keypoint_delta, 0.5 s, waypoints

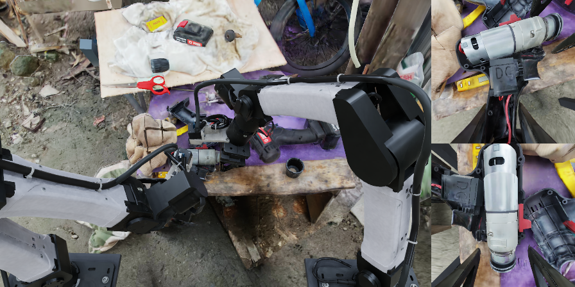R 18 667 413, -35 94 -2, -1 1 100, 68. L -84 679 318, 16 78 60, 95 4 -31, 43. Camera 703, 0 83 56, 100 0 0

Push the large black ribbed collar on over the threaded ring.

R505443502500504504505499513 L500500500460499512542502486
